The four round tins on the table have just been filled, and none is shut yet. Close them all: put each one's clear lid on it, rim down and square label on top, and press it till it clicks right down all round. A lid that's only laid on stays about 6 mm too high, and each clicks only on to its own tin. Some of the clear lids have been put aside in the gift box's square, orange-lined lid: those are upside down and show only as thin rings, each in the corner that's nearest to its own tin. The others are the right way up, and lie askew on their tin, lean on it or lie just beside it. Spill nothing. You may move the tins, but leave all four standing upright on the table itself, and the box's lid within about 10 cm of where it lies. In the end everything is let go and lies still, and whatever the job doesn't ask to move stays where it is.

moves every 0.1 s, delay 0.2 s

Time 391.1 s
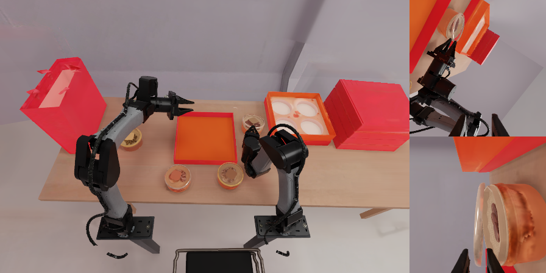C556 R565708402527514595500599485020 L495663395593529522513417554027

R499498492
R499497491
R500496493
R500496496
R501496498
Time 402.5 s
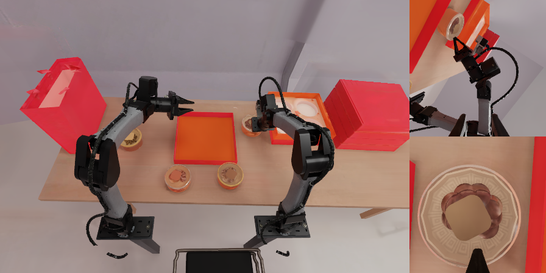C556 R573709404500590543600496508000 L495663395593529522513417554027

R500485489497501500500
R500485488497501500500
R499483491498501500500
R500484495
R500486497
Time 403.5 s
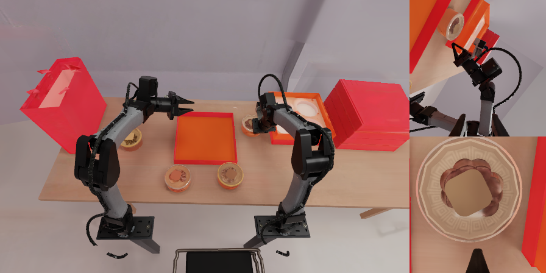C556 R573708399501594534600496508000 L495663395593529522513417554027

R500486501504501501500
R500487501504501501500
R500487501504501501500
R500487501504501501500
R500487501504501501500
R500487501504501501500
R500489501503501501500
R500495500
hold
R500502500
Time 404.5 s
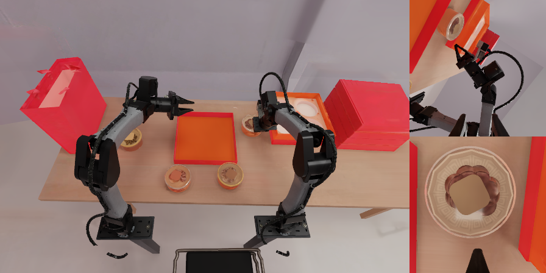C556 R573704400501593537600496508000 L495663395593529522513417554027

R500502500
R500502500
R500502500
R500502500
R500502500
R500502500
R500502500
R500502500
R500498498499500500540 L500500500500500500540
R500494495499500500540 L500500500500500500540
R500483489500500500540 L500500500500500500540
R500471485500500500540 L500500500500500500526
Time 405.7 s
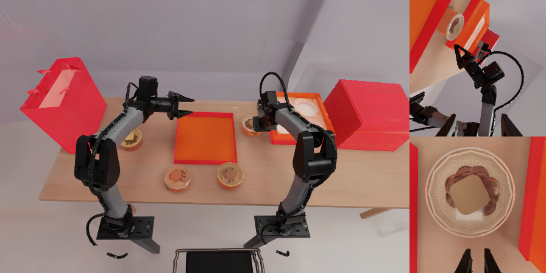C556 R573704399501593537600496508027 L495663395593529522513417554056

R499463482501500500540 L500500500500500500517
R499464482501500500527
R499472483499500500511
R499485486
R499489488
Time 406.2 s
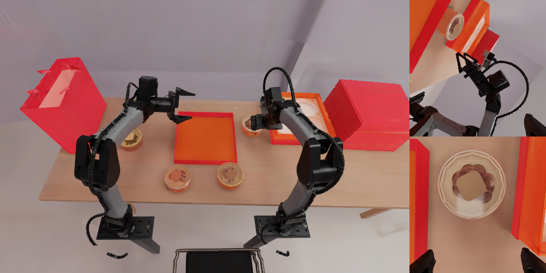C556 R573692394500592539600496507092 L495663395593529522513417554092

R499490489
R499486490
R499484492
R499485493
R499488493
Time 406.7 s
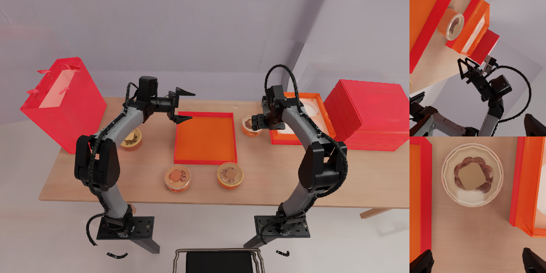C556 R573689391501593536600496507092 L495663395593529522513417554092

R500489494
R500489494
R499491496
R499493497
R499496498
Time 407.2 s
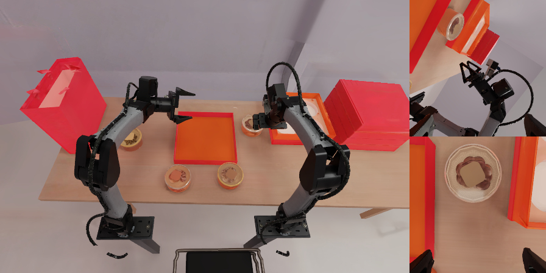C556 R573685389501593536600497507092 L495663395593529522513417554092

R500496498
R500496499
R500496499
R500496499
R500496499
R500496499
R500496499
R500497500
hold
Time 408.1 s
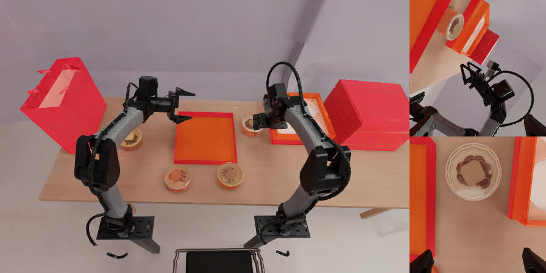C556 R573684389501593536600497507092 L495663395593529522513417554092

hold
hold
hold
hold
hold
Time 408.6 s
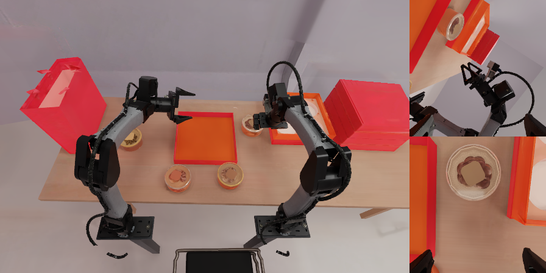C556 R573684389501593537600496507092 L495663395593529522513417554092

hold
hold
hold
hold
hold
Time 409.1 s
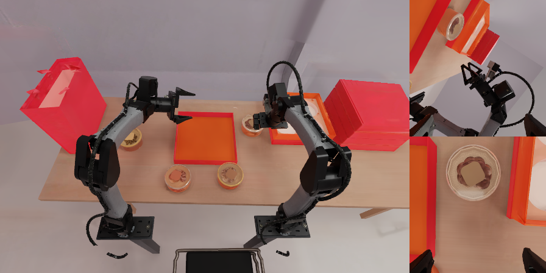C556 R573684389501593537600496507092 L495663395593529522513417554092

hold
hold
hold
hold
hold
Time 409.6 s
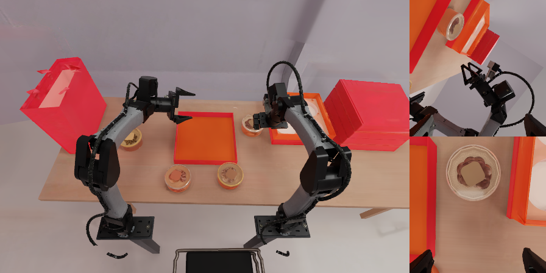C556 R573684389501593537600496507092 L495663395593529522513417554092

done
